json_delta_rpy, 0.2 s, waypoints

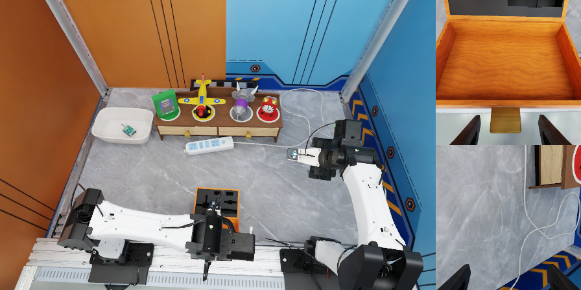R 283 -302 181, 49 14 -86, 87 -10 48, 79. L 9 5 139, 15 -1 -99, -3 -100 1, 62. Camera -134 -26 905, 54 4 -84, 4 -100 -2

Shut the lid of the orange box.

{"right": {"position": {"x": 0.0, "y": 0.0, "z": 0.1}, "grip": 0.85}, "left": {"position": {"x": 5.6, "y": 4.2, "z": -1.2}, "rotation": {"roll": 1.1, "pitch": -1.2, "yaw": 0.0}}}
